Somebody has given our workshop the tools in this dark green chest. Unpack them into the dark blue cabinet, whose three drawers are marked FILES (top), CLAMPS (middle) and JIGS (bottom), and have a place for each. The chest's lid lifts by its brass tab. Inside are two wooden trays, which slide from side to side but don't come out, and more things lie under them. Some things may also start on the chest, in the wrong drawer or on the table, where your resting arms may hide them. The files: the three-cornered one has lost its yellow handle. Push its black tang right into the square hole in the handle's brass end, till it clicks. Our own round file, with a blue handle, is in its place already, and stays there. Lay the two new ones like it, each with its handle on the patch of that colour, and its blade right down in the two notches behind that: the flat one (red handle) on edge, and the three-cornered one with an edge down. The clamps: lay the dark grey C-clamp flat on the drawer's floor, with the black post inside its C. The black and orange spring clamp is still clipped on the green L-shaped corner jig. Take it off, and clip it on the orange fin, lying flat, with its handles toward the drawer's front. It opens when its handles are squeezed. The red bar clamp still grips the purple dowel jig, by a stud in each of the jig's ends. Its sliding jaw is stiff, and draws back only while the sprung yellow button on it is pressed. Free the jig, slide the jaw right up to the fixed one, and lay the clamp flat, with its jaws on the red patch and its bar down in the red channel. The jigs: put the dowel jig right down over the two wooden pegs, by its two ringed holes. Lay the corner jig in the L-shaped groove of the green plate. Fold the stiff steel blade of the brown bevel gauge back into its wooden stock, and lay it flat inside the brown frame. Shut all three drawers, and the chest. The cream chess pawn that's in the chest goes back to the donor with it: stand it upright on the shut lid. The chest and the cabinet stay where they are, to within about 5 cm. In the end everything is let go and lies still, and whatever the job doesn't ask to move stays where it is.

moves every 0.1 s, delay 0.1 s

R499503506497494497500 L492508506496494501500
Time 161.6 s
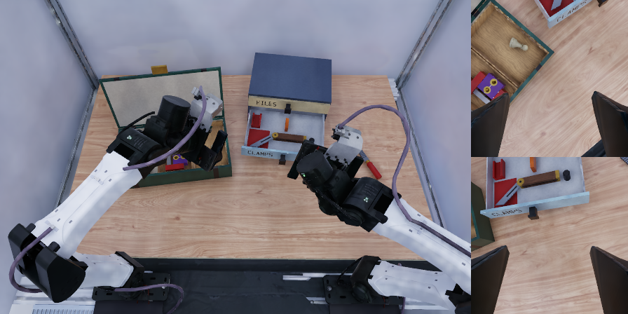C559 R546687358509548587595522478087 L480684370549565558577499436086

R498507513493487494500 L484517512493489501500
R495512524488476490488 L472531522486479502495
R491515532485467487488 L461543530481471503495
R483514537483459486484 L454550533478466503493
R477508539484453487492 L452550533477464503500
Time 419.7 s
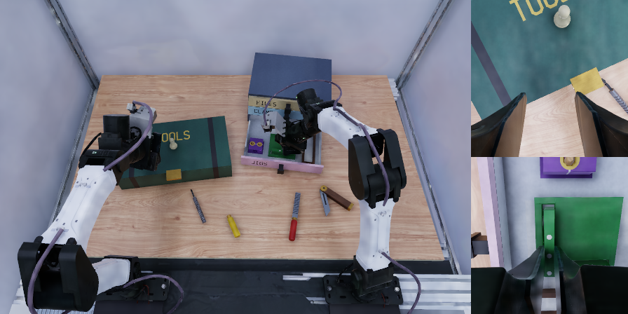C559 R535738399445583511515497599010 L437708378519572567596500473051

R502501497497500498492
R503501497497500498492
R502501497497500498492
R502501497497500498492
R502501497497500498492
R502501497498500498492
R502501497
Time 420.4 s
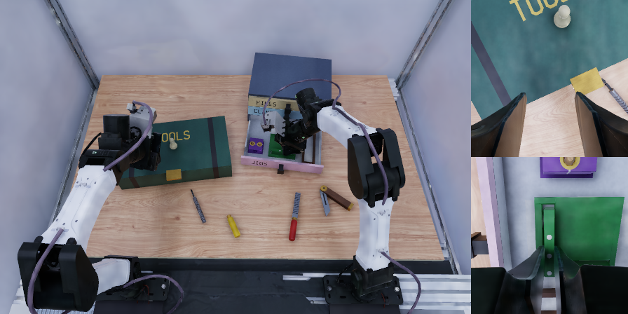C559 R535738399446584510515498599010 L437708378519572567596500473051

R502501497
R502500498
R502500499
R502500499
hold
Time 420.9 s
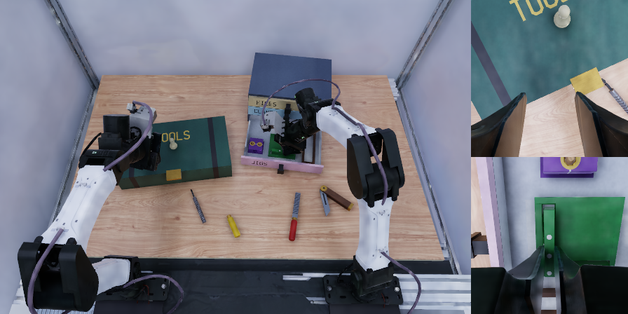C559 R535739399447584509515498599010 L437708378519572567596500473051

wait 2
R500500499499500500514
R500500499499500500514
R500500499499500500512
R498498504
R498498505
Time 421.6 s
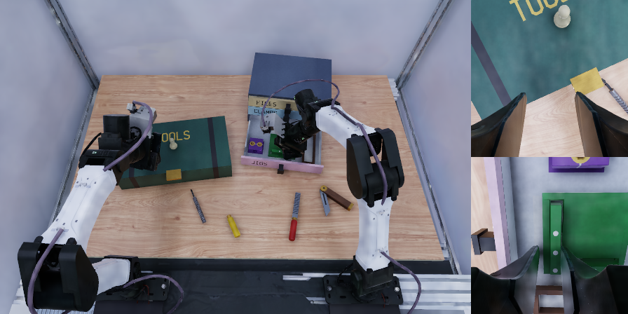C559 R536739397449586507515501599022 L437708378519572567596500473051

R498498505
R498498504
R498494504 L512502495498500499500
R498489504 L525505490497500499500
R498476504 L547509480494499498500
R498466502 L562513472491498497500
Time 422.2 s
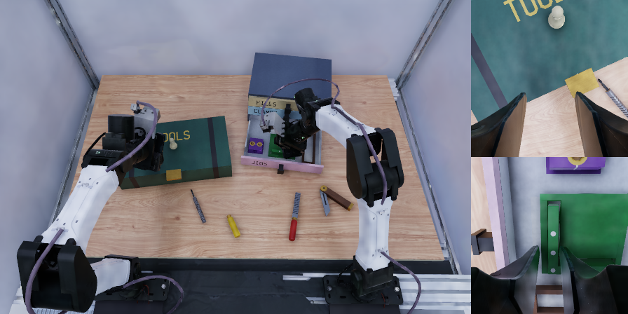C559 R536738398448585507515501599022 L441708377520572566596500471051

R499465500 L567516465489495496500
R500467497 L564518464488492496500
R501477494 L561520466487489497500
R501482494 L561519469488488498500
R508485486501507501508 L563514472491488498495
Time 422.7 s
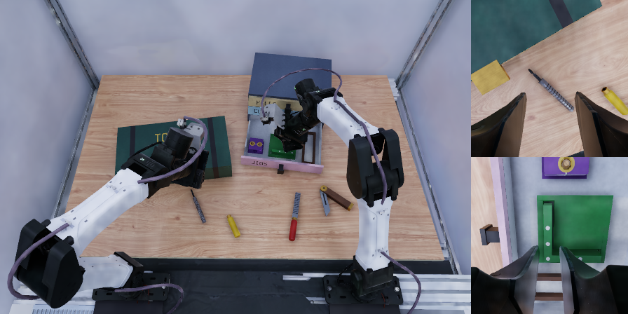C559 R535731399449586507515501599022 L471714364526579555594493466051

R516485479502513501508 L565507474494488497495
R530484463502524501520 L566506475497489497495
R541481458504533500515 L566506475498489497500
R547481457506539500525 L566507475500490498500
R547483460507542499515 L565507476501490498500
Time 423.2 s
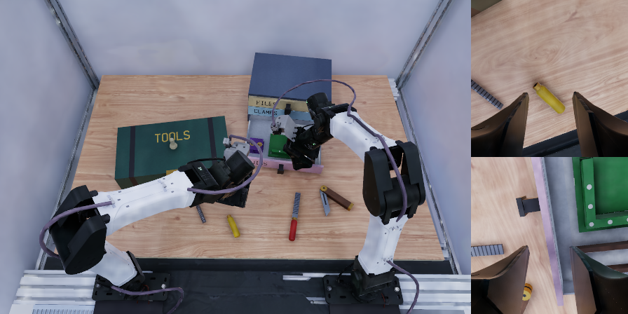C559 R545730384452587512534506594046 L500720351526583549595488470046

R547488461506543499525 L565507476502491499500
R547493460505543499515 L565507476502491499500
R548497458504543498524 L565507476502491500500
R547500457503542498514 L564508475502492500500
R533511473503531499510 L541516484502493501500
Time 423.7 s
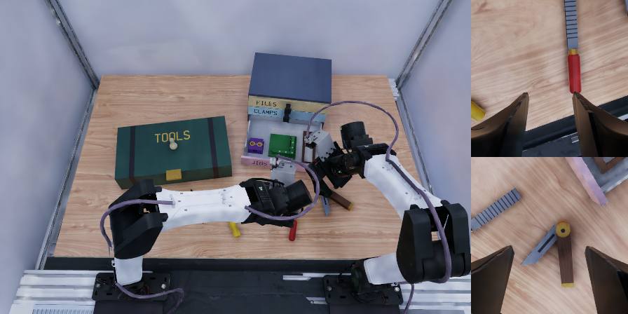C559 R563727364467588534575503566081 L530724339527583549595485473046

R519522488502520499500 L517525493502493502500
R508528500501510500500 L495526502502494503500
R504527505502506500500 L493523507503494502500
R503518507504504500500 L493520506503496502500
R503512508506503499500 L495517506503496502500
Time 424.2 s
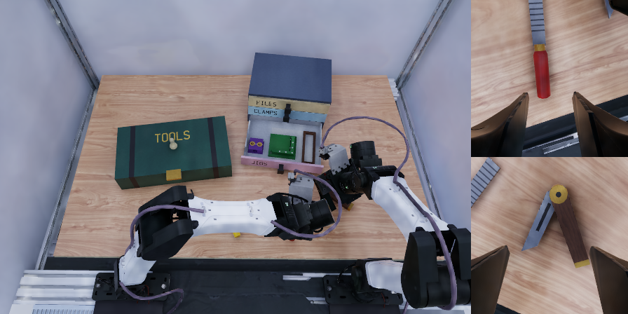C559 R569734357475589538586503551086 L539731334525583549596485475046

R503508507505503499500 L495513506503497502500
R503506506504503499500 L495509505503497502500
R502505504503502500500 L494507505502497502500
R502505503503502500500 L493507505502497502500
R502505502503502500500 L492507505502497503500
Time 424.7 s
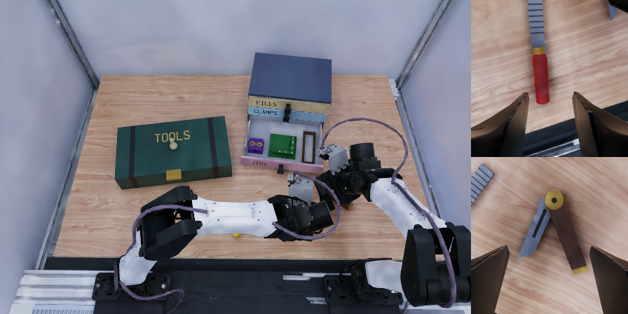C559 R569735358475588540587502550086 L539733335526583550596484476046

R502505502 L492507504502497503500
R502503501 L493505504502498503500
R502500503 L494504503501499502500
R501498503 L495503502
R501498502 L497502501
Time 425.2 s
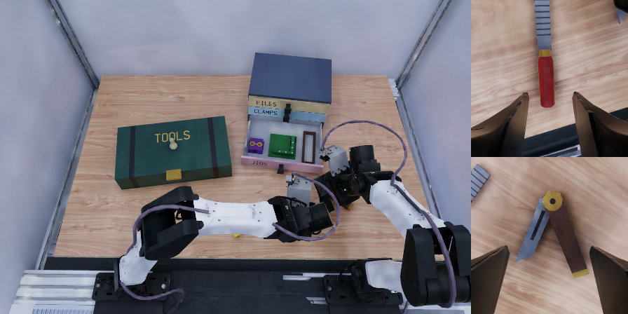C559 R569737359476587542587501548086 L538735336524582552596487477046

hold
L501498501
L501498501
L501498501
L501498501
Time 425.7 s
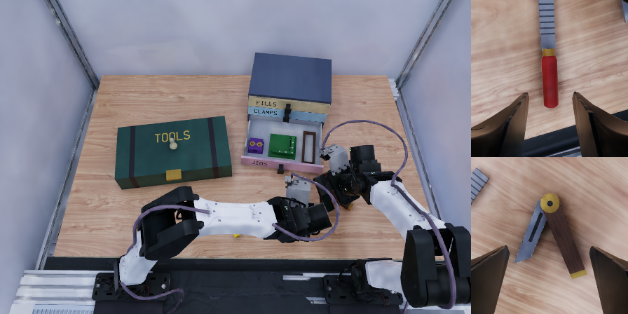C559 R569736359476587543588500548086 L537736336523582552597487478046

L501498500
L501498500
R500501498 L501498500
L501498500
R500501498 L501498500
hold
L501498500
L502500499500499500494
L503502498500499500494
L505506498500498500491
L506509498500498500495
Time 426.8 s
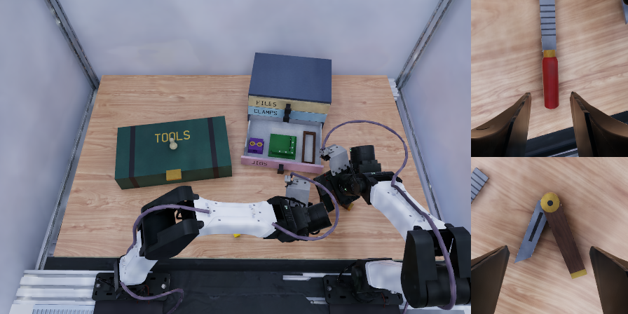C559 R569736359476587543588500548086 L537736336523582552597487478040

R500503499 L506513498500498500495
R499505499 L505513498
R499508499 L506510499
R499510500 L505510499
R499511503 L503511498
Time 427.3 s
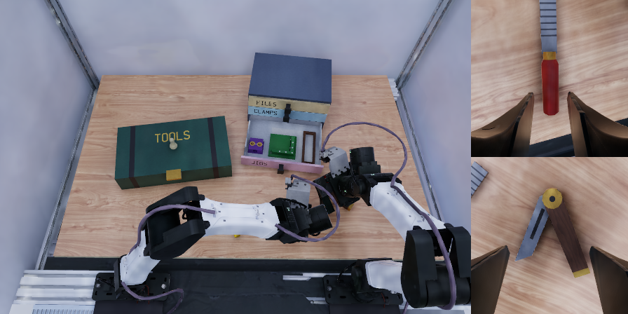C559 R569738357476588542588501548086 L538739336522583552597488479035

R499511505 L501513497
R499508507 L499512497
R499509507 L498512497
R499509507 L498511497
R499509506 L498511497
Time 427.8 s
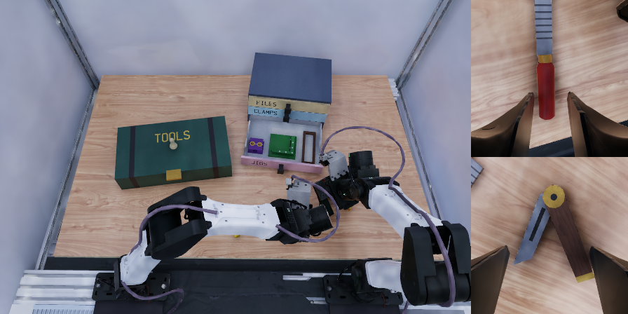C559 R569741357476587542588501548086 L539740336523582552597486479035

R499508506 L497510497
R498506506 L497510497
R499505506 L497509497
R499504505 L497509497
R499503505 L497508498
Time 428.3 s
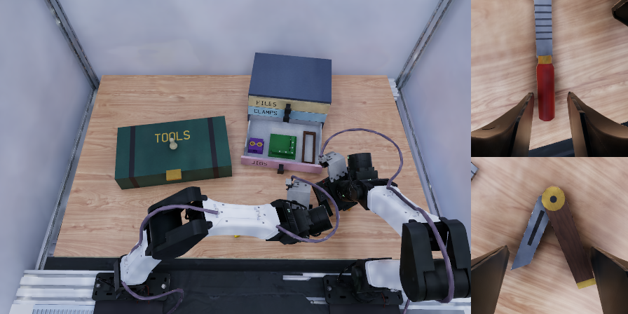C559 R569743357476587542588501548086 L539741336523582552597486480035

R499503505 L498506498
R499503505 L500502498
R499502504 L501499498
R499501503 L502499498
R499499502 L501499498
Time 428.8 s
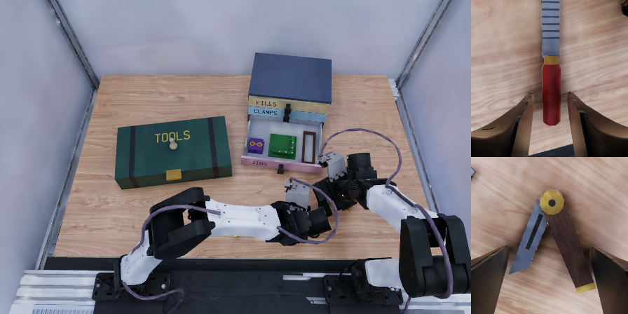C559 R569744358476587543588501548086 L538743336521582553597488481035

hold
hold
hold
hold
R500500500499501500460 L500499500500500500465
R500500500499501499460 L500499500500500500465
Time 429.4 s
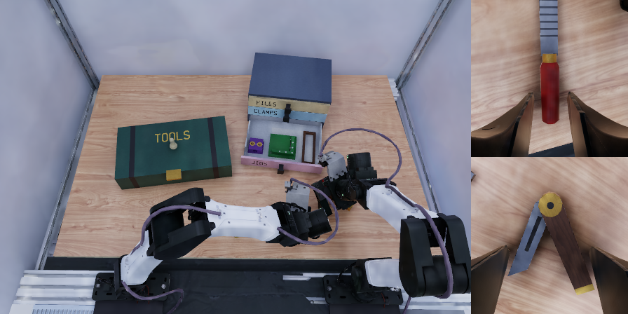C559 R569744358476587543588500548081 L538743336521582553597487480028

R500500500499500499460 L500499500500500500479
R499499500499500500460 L500499500500500500482
R498499500499500500460 L500499500500500500482
R498499500499499501473 L500499500500500500482
R498499500500499501479
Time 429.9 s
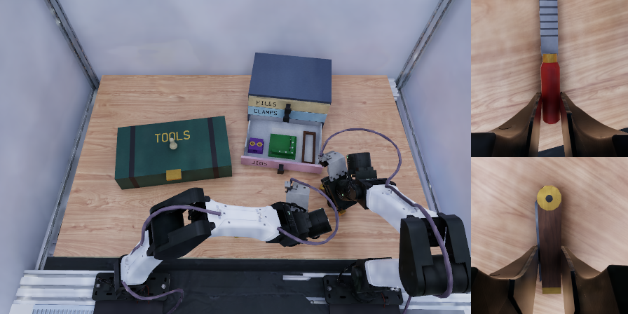C559 R570744359478587543588500547023 L538743336521582553597487480019

R498499500500499501479
R498499500500499500479
R498499500
hold
hold
hold
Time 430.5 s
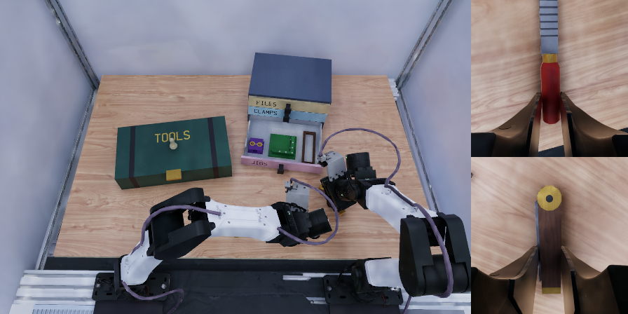C559 R569744358477587543588500547023 L538743336521582553597487480019

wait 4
R500494500 L500489500
R500489501 L500479500
R500481501 L484465506500498492490
R500473503 L470453511500496482490
R500468504503500501490 L452445518500493471490
R500467504503500501490 L450440526500491463490
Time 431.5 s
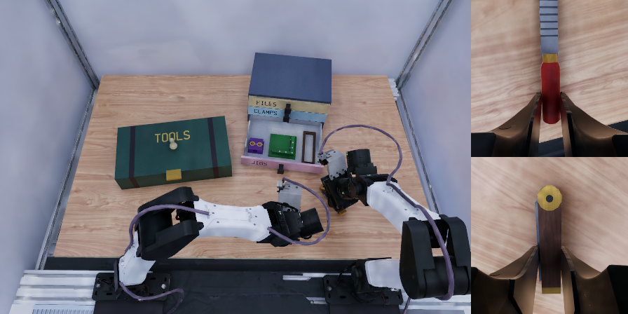C559 R569740358477589541588501547023 L529739335522582553597486482019

R500474502 L455442530500490457490
R500480500 L460448528500492456490
R500487499 L465454523500495458490
R500490500 L469455520501496460490
R498484512503504501490 L480458516502499465490
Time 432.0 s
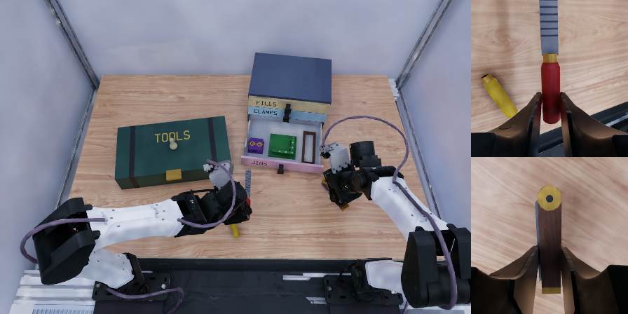C559 R569733358478589540588501547023 L502723345543569559586448498019

R495476525503508500490 L487462511502501470490
R490464544503516500490 L496470507502503477490
R489460556502522499490 L499476504501504481490
R490464561500528498490 L504482502501505486490
R492469562500532498490 L507485501502505489490
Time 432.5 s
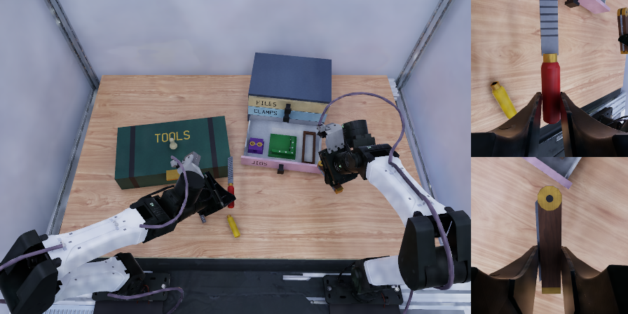C559 R564723370480588543592502538023 L492715350555556562570429503019

R492483564500535497490 L510486500503504491490
R493494565501537497490 L510487500503504492490
R494507564502537497490 L509487501503504492490
R495514563503537497490 L509486501503504493490
R502519543504528497490 L508487501503503493490
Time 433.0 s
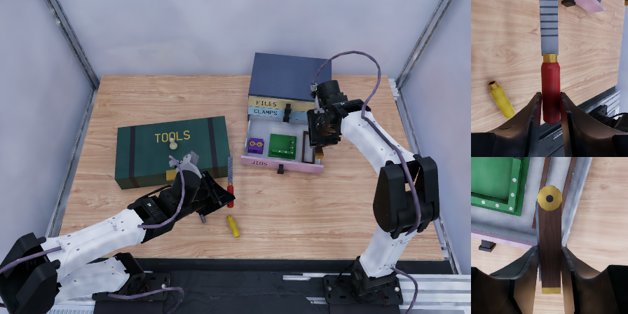C559 R557719396497589545600502504023 L493714350557555561568426502019

R506521525505520497490 L506489502503502495490
R510518509505512497490 L503492503502501496490
R510515508506508497490 L501496502
R509513508506506497490
R508511509506505497490
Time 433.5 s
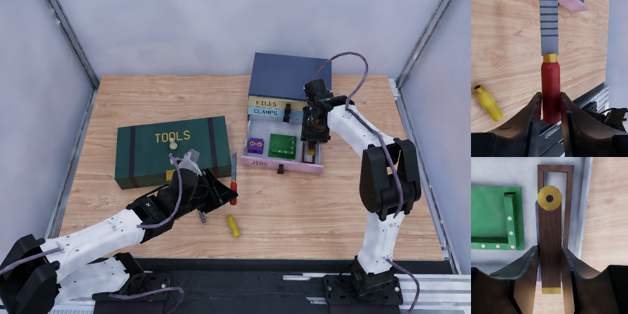C559 R556728403505590543599501487023 L495711350562550561563422499019

R508507509506504497490 L499502499
R508505508505503497490 L499502500
R508504507505503497490 L499502500
R508504506504503497490
R508504506504503497490
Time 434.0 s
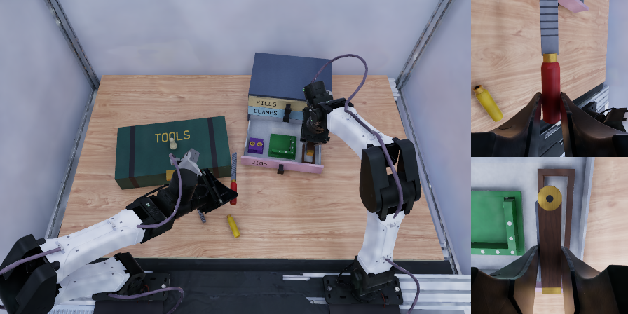C559 R556729403505589545599502486023 L495711350562550561563422499019

R508503505504503497490
R508502505503503497490
R506500504503503498490
R503498504502502499490
R501499502
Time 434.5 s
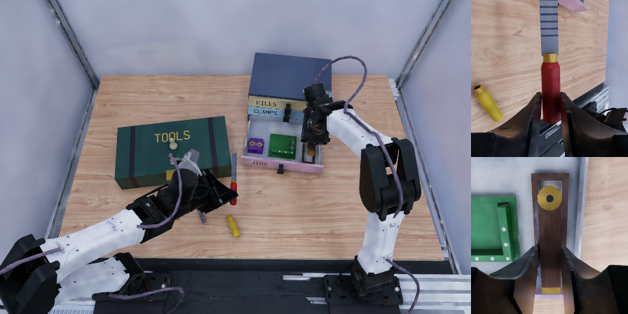C559 R557730404508588547599499484023 L495711350562550561563422499019

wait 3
R500502499
R500503498
R500507498
R500511497500500501490
R499512499
